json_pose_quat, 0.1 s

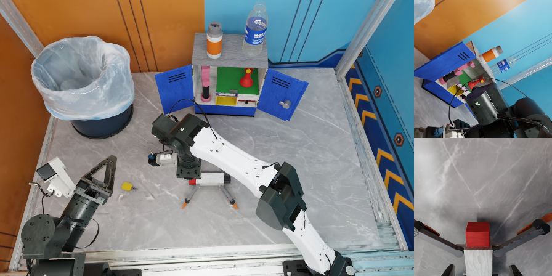R 294 54 95, 0 3 -100, 100 -7 -1, 43. L 246 231 295, 90 -43 6, -27 -43 86, 93. Camera 2 18 860, 47 -3 -88, -5 -100 0
{"right": {"position": [0.294, 0.054, 0.095], "rotation": [0.011, -0.732, -0.681, -0.008], "gripper": 0.043}, "left": {"position": [0.246, 0.231, 0.295], "rotation": [0.494, 0.654, 0.200, 0.537], "gripper": 0.093}}

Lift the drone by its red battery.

{"right": {"position": [0.290, 0.052, 0.066], "rotation": [0.010, -0.724, -0.689, -0.010], "gripper": 0.044}, "left": {"rotation": [0.494, 0.654, 0.201, 0.537]}}
